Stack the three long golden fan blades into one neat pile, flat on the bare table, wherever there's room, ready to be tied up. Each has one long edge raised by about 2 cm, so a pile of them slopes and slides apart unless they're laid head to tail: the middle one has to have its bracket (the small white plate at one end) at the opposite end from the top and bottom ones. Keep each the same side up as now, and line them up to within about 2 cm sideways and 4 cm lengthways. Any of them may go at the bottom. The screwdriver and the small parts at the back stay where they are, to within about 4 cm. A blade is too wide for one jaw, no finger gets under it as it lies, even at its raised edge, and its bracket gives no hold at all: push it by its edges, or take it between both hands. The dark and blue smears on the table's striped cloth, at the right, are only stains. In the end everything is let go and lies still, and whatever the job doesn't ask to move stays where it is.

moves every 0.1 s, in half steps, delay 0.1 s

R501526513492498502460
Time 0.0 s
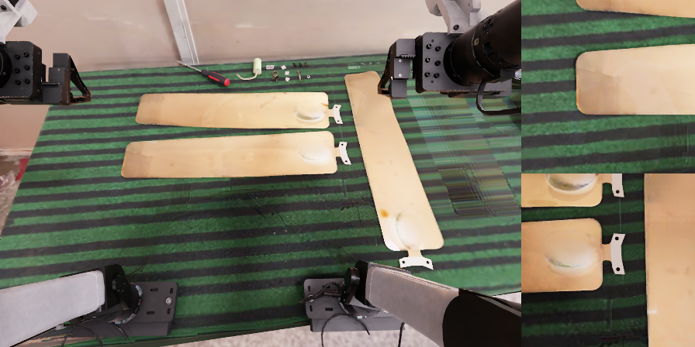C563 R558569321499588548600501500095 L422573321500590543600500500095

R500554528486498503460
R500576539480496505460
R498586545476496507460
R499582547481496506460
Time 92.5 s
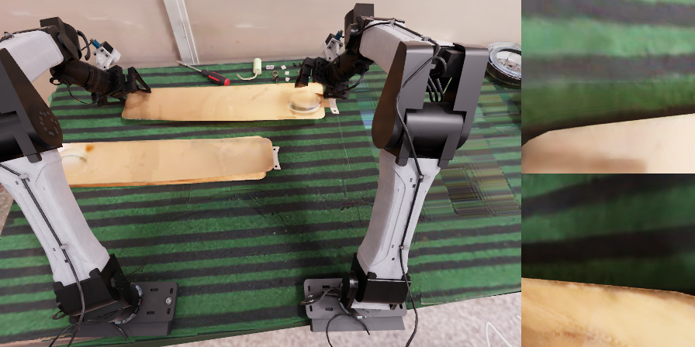C563 R537630384462586534591541499095 L413634383538584538591459502095

R351456470501478530500 L545410470506514471500
R366456471500478528500 L559420471505516469500
R368458458502480527500 L558418457505516469500
R372468446502482527500 L558422444504516467500
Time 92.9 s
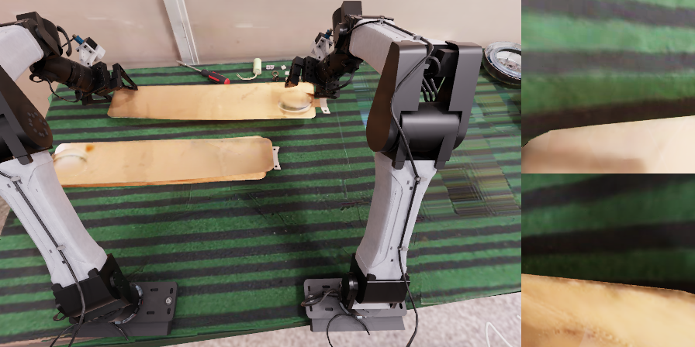C563 R529627382460585533591542502095 L405630380536585540591460504095

R368476430499482526500 L552426426504516467500
R372476442502482527500 L555430436505516465500
R377472446505482525500 L558434437508516466500
R382472443505482525500 L560438436507516464500
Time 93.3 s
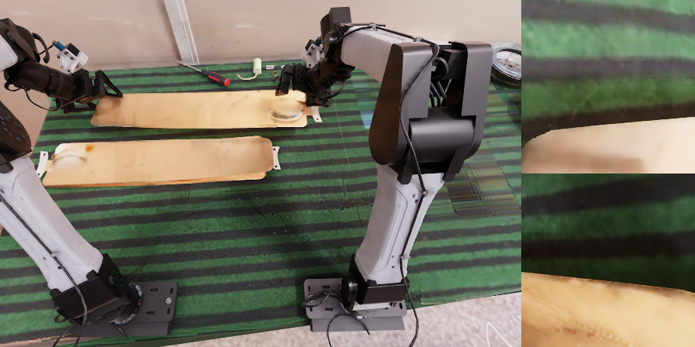C563 R522627373459586531591542502095 L398628371534585539592460506095

R387474443505484525500 L563442434507516464500
R382470443508482526500 L558442432507514464500
R381470441508482526500 L556442429507512464500
R387470443508484526500 L558444432507512464500
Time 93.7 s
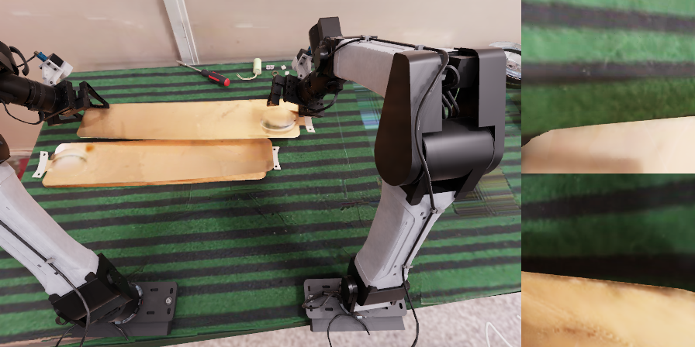C563 R516627363459586530591542503095 L392628360534585539592460506095

R384470442506484527500 L554448430509512463500
R384472442506484527500 L553454428509512463500
R390472448506484527500 L559456434506512462500
R387474447509484527500 L556458433506510462500
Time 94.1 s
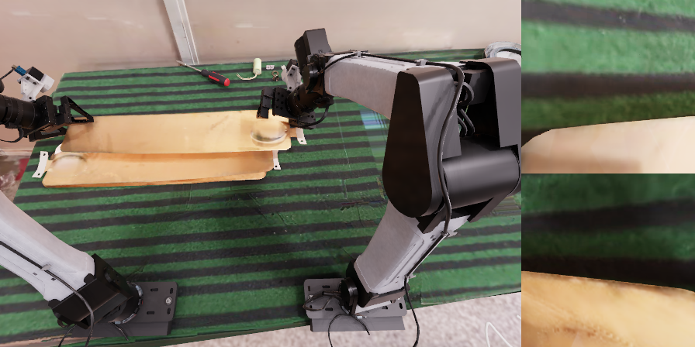C563 R510627353459586530591542505095 L385628349534585540591460507095

R388474454509484527500 L556458438506510462500
R392474460509484527500 L560458445505510460500
R392470472509486527500 L561458454503508461500
R398470478509486527500 L567458464503508461500
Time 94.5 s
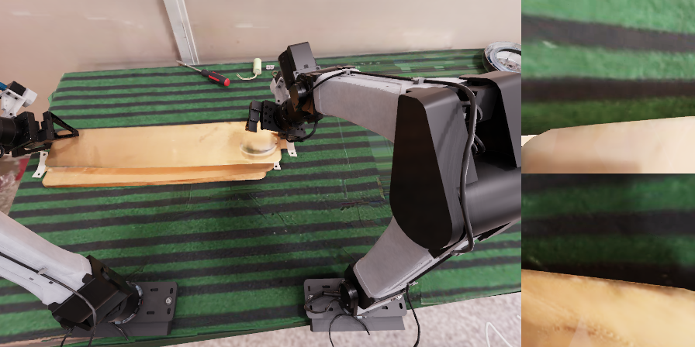C563 R503628345458586529591542506095 L379629340533585541592460508095

R402470482509486527500 L571458466502508460500
R407468486509486527500 L577460470501508458500
R409468494509486527500 L579460478501508458500
R410466501509486527500 L580462487501506458500
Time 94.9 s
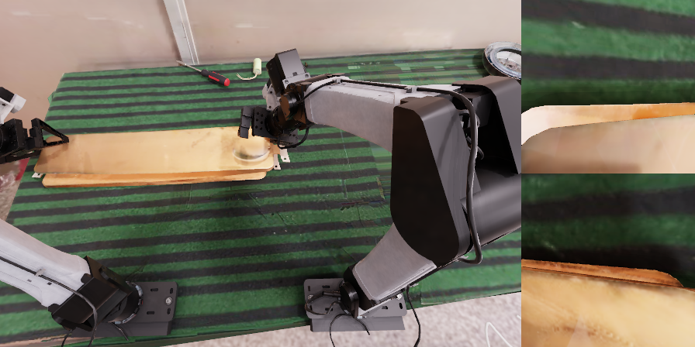C563 R499629342458586529591542506095 L375629336532585542592462507095

R408466504510486529500 L578462492500506456500
R408466504510484529500 L578464495500506456500
R405468506510484529500 L576466496500506456500
R405470506509484527500 L578474495499504454500
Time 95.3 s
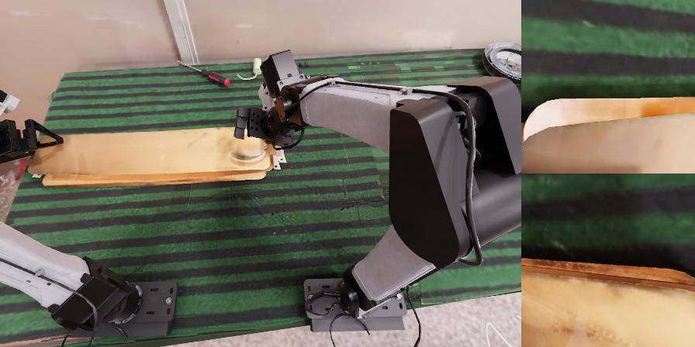C563 R497628342458586530591542506095 L373628335532585543593463506095

R410470508509484527500 L582476494496504454500
R415470509509484527500 L585476495496504454500
R418470510509484527500 L589472498496504454500
R419470512509484527500 L590472497496504454500
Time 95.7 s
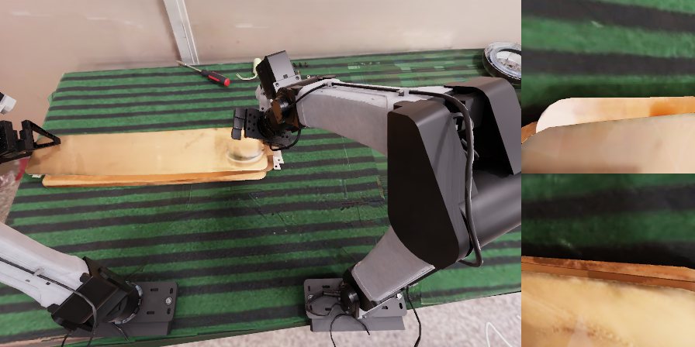C563 R495628341458586530591542507095 L371628335532585543592462506095

R418470510509484527500 L590472497497504455500
R418470510509484527500 L590474497497504455500
R419470512509484527500 L590474497497504455500
R419470512509484527500 L590474497497504455500
R418470510509484527500 L590474497497504455500
R419478512509482527500 L590482497497504455500
R418486514509482527500 L592490496497504455500
R418494517509482527500 L591498494496502454500
R418500517507480528500 L591508494496502454500
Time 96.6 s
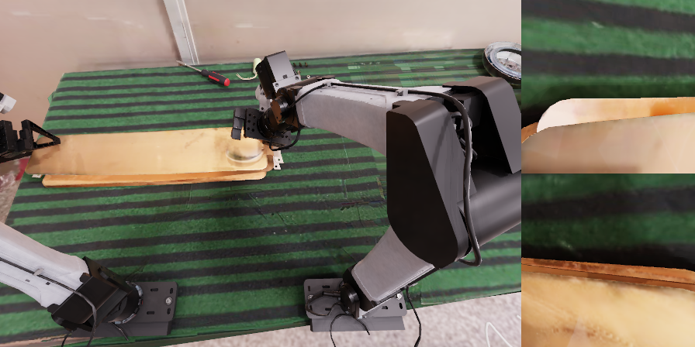C563 R495629342458586530591542506095 L371628335532585543593463506095

R420500513507480528500 L593510493496502454500
R421498511507480528500 L594508495496502454500
R422492508507480528500 L594500495496502454500
R422494505507482528500 L594496495495502452500
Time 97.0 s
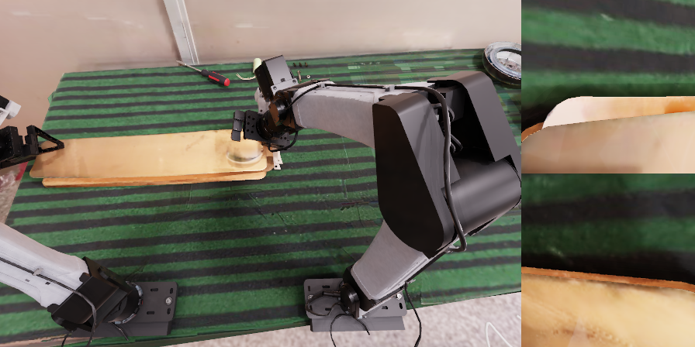C563 R495632343459586530591541506095 L371632334531584543593463506095

R425498502504482528500 L595498494494502453500
R426498499504482528500 L597498493493502451500
R425498497503482526500 L598496490493502451500
R426498496502482527500 L598496490493502451500
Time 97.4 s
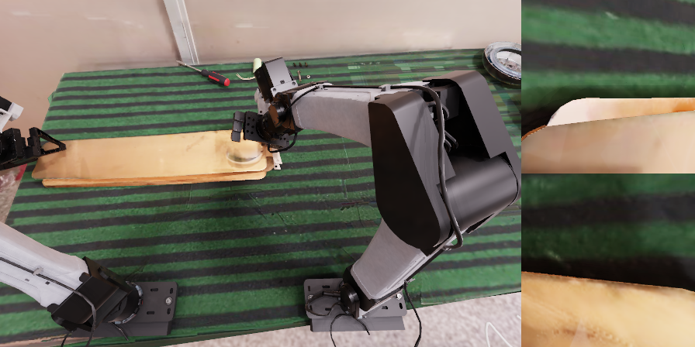C563 R495633343459586530591541507095 L371634334531584543593463506095

R426496499502482527500 L598492490493502451500
R425496497502482527500 L596492491493502451500
R425494497502482527500 L596490491493502451500
R426492496502482527500 L596490491493502451500
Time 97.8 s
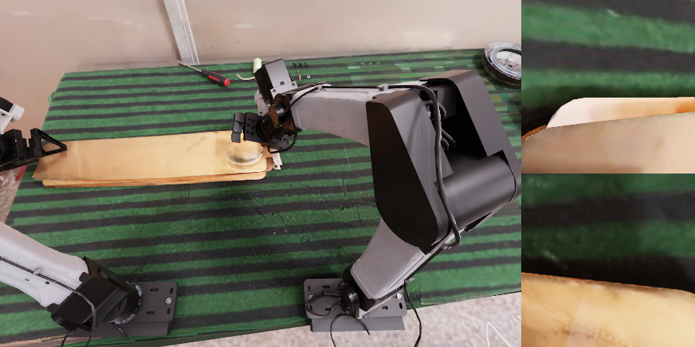C563 R495634343459586530591541506095 L371634334531585543593463506095

R426492496502482527500 L597488493493502451500
R426492496502482527500 L597488493494502453500
R426492496502482527500 L597488493493502451500
R426492496502482527500 L597488493493502451500
R439496498501484522500 L581488493495502459500
R452502500501488518500 L566490494496502465500
R464506502500492512500 L551490496497500471500
R477510504500496507500 L536492498499500478500
R489516504499498503500 L521492500500498484500
R501520506499502498500 L504490502501498490500
R511512507 L495484503502498492500
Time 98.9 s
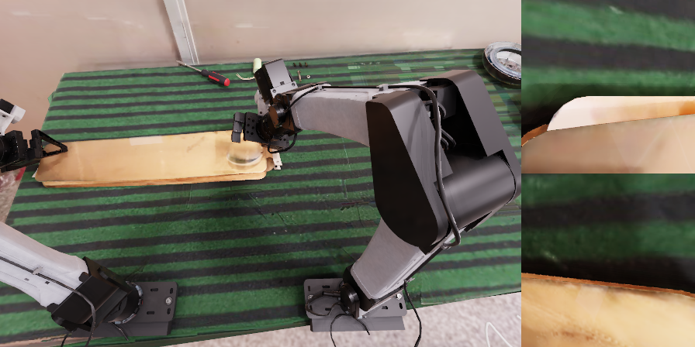C563 R495634343459586530591541506095 L371635334532584543592462507095

R520504507 L486478503502500492500
R519478505 L483458503502500492500
R523454503 L481442499501500495500
R514420476498498488500 L496416470496500505500
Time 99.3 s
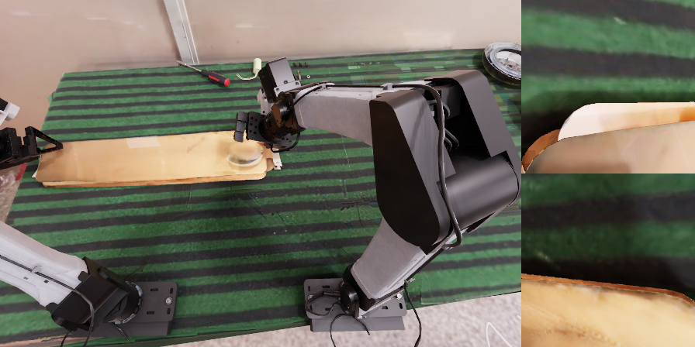C563 R497633343459586530591541506095 L368633335533584544592460506095

R505398449495496480500 L511396443491502512500
R506392423492496470500 L520376419487504521500
R508402405488498463500 L519360408485504530500
R518450427486502467500 L517400428487504521500
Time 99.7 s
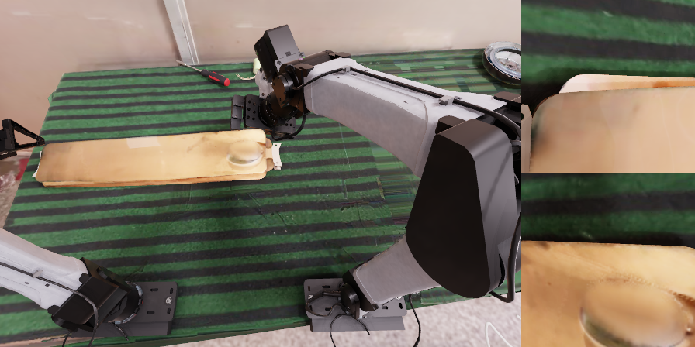C563 R496614338462587531593536510095 L368619329528586542594466506095

R525492456485506474500 L513448451487502510500
R528522480485508481500 L507484473488502502500
R521524493489508485500 L502492483492500502500
R513518502494508490500 L498492488495500503500
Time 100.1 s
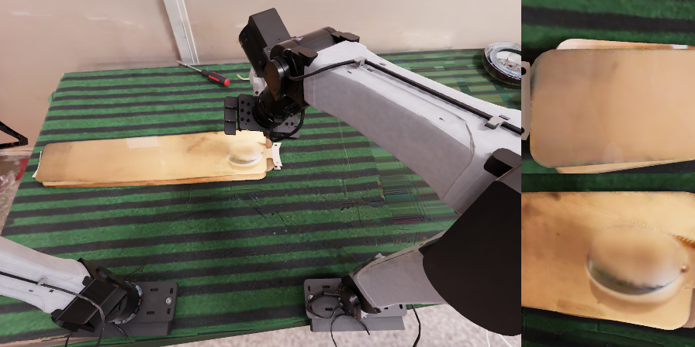C563 R496608330469591527595529511095 L370611323523589539596472506095

R508516507496508493500 L497490490
R505514509497506495500 L496490493
R501512506 L497490495
R500506504 L499492498
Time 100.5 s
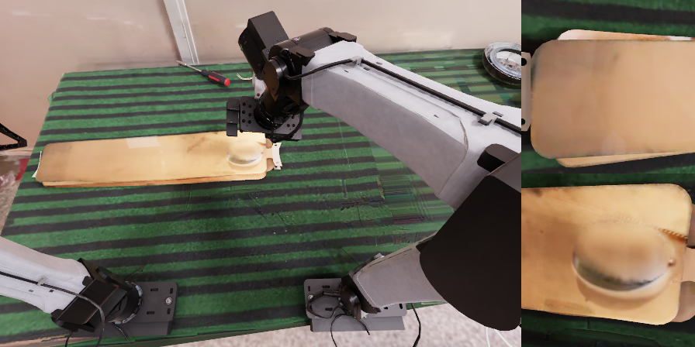C563 R498609330473593525596525508095 L370610322523590537596473507095

L499494498
L500494500
L498494501
L499496503
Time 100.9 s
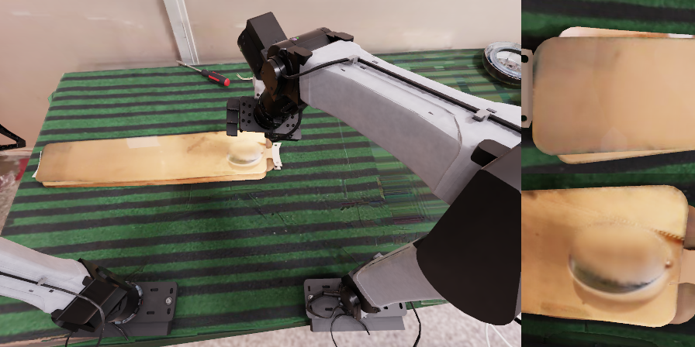C563 R498610330474593525597525507095 L369610322523590537596473507095

L499496503
L501496502
L501496502
L501496502
L500496500
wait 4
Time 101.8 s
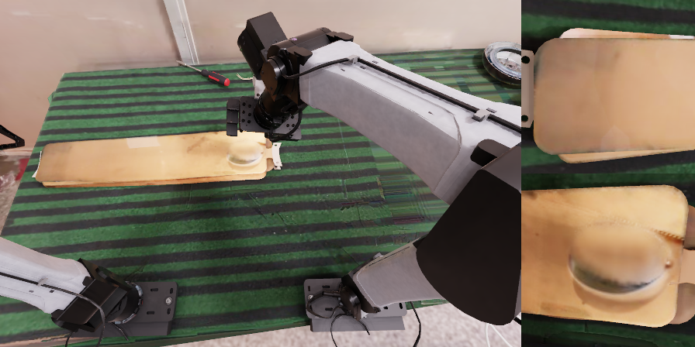C563 R498610330474593525597525507095 L369609322522590537596474507095

hold
hold
hold
hold
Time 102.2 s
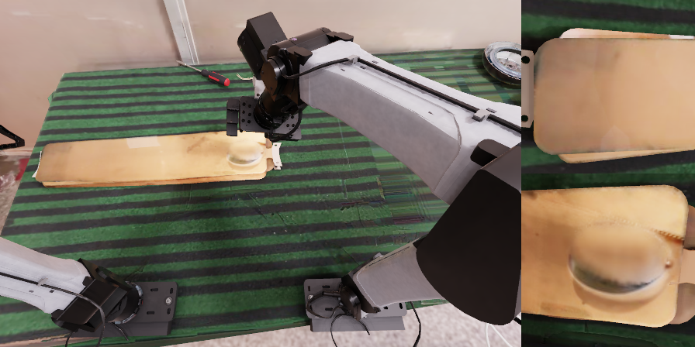C563 R498610330474593525597525507095 L369609322522590537596474507095

hold
hold
hold
hold
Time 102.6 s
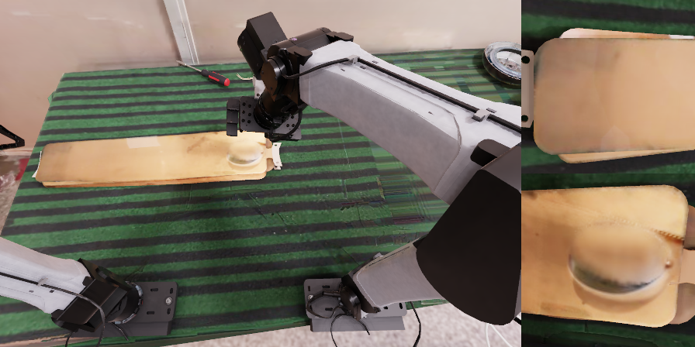C563 R498610330474593525597525507095 L369609322522590537596474507095

hold
hold
hold
hold
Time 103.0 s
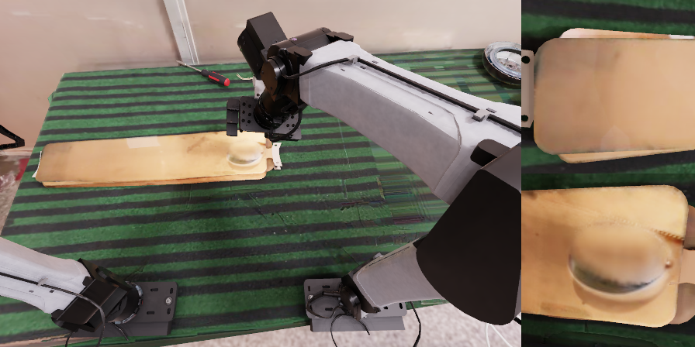C563 R498610330474593525597525507095 L369609322522590537596474507095

done
